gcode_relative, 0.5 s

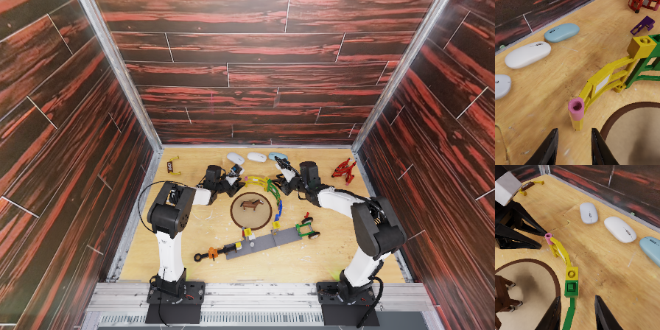R 422 -81 133, 56 65 -51, 75 -67 -3, 35. L 449 84 68, 52 -70 -48, -81 -59 -1, 30. Camera -114 51 911, 62 0 -78, 0 -100 0

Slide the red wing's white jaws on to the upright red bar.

T1 G91 G1 X71.3 Y-82.9 Z1.1 A-4.5 B13.6 C-28.8 S38.0
T2 G91 G1 X-1.2 Y4.6 Z4.0 A-0.1 B-0.3 C0.1 S30.8
